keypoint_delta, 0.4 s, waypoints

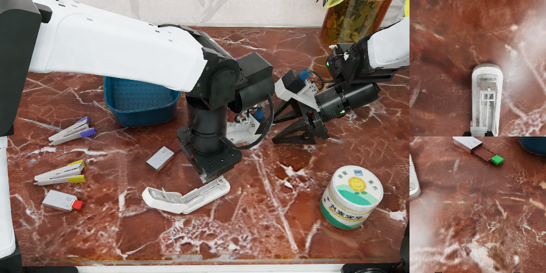R 154 522 466, -84 53 -10, -11 1 99, 50. L 18 511 349, 5 100 2, 53 -1 -85, 10. Camera 571, 2 76 65, 100 -2 0

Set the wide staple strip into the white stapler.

R500500500499500504500500495 L504509500501500506506499498
